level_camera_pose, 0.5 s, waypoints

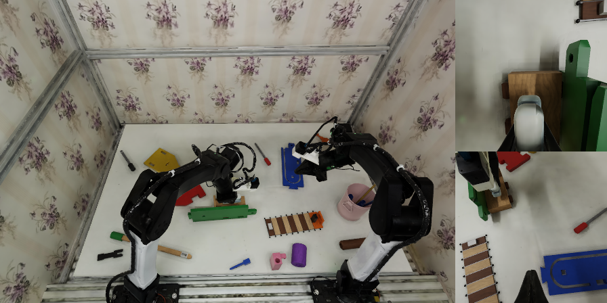R 253 723 513, -70 71 14, 20 1 98, 0. L 15 815 455, 26 96 3, 10 0 -100, 22. Camera 875, 0 77 64, 100 0 0
R563681378430571514520501598000 L504704364526596503510500400022

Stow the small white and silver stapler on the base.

L504707364526596502511500401010
